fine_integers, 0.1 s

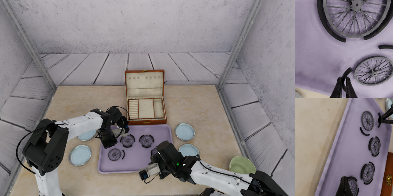R 180 -79 62, 32 56 -77, 76 33 56, 0. L 293 130 30, -1 0 -100, -87 -50 1, 7. Camera -120 -51 869, 66 -2 -75, -1 -100 1
17984,-7936,6234,14699,25573,10739,0,29287,13000,2971,27126,-15754,-92,717

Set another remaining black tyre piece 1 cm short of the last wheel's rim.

17993,-7931,6252,14675,25572,10749,0,29383,13009,3371,27182,-15764,12,284
